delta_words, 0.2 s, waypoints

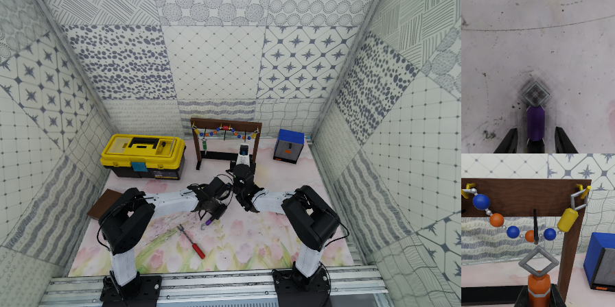R 71 653 549, 12 3 99, 99 -2 -12, 15. L -35 845 378, 27 93 25, 74 -4 -67, 34. Camera 876, 1 77 64, 100 -2 0

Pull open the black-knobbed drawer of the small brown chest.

R left 1 up 13 away 13 tipaway 1 tipleft 1 close 15 L left 56 up 23 near 7 tipaway 2 ccw 13 tipleft 1 open 1
